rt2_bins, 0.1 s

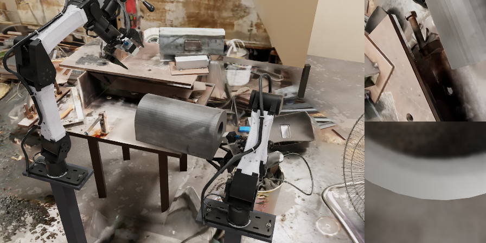R 312 -160 -26, 22 97 -9, 97 -22 6, 83. L 336 162 313, 39 -50 -78, -70 40 -60, 92. Camera -707 -382 845, 77 27 -57, 33 -95 0

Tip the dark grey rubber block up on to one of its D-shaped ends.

0 128 129 129 128 125 128 27 128 128 128 128 128 128 0
